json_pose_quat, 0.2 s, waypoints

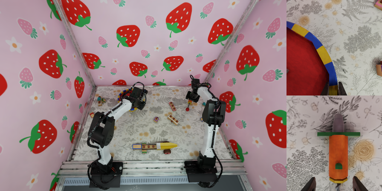R 521 -368 63, 29 -14 -95, -48 -87 -2, 50. L 423 78 138, 48 -34 -81, -61 -79 -3, 12. Camera -114 86 904, 63 -2 -78, -2 -100 2
{"right": {"position": [0.521, -0.368, 0.063], "rotation": [0.032, 0.955, -0.248, 0.158], "gripper": 0.050}, "left": {"position": [0.423, 0.078, 0.138], "rotation": [0.087, 0.900, -0.309, 0.295], "gripper": 0.012}}

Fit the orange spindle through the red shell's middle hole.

{"right": {"position": [0.526, -0.376, 0.064], "rotation": [0.045, 0.953, -0.247, 0.170], "gripper": 0.051}, "left": {"gripper": 0.000}}
